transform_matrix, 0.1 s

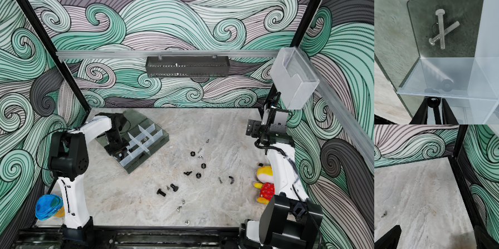R 400 -400 245, 76 -15 -64, -20 -98 0, 92. L 359 262 49, -20 0 -98, 67 -73 -13, 18. Camera -109 -85 866, 64 1 -76, 1 -100 -1
right matrix: 0.623 -0.197 0.757 0.400 -0.128 -0.980 -0.150 -0.400 0.772 -0.004 -0.636 0.245; gripper: 0.092
left matrix: 0.716 0.669 -0.200 0.359 0.682 -0.731 -0.003 0.262 -0.148 -0.135 -0.980 0.049; gripper: 0.018

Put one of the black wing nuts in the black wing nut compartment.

right matrix: 0.623 -0.197 0.757 0.400 -0.128 -0.980 -0.150 -0.400 0.772 -0.003 -0.636 0.245
left matrix: 0.718 0.668 -0.194 0.361 0.681 -0.732 -0.003 0.261 -0.144 -0.130 -0.981 0.045; gripper: 0.000
